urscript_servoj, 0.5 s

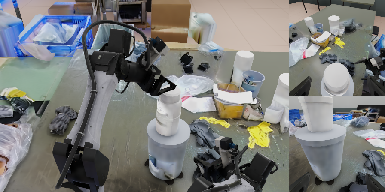R joints -42 59 23 -8 -77 -41, 257 -170 174, 77 62 -15, 62 -78 -1, 91. L joints -8 88 117 -68 46 28, 324 -10 432, 44 -79 -43, -87 -49 3, 91. Camera -343 -8 856, 80 7 -59, 9 -100 0
servoj([-0.7295, 1.0240, 0.4069, -0.1334, -1.3439, -0.7168]) # right
rq_move(3) # right
servoj([-0.1478, 1.5320, 2.0394, -1.1833, 0.8070, 0.4901]) # left
rq_move(2) # left

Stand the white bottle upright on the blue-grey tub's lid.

halt
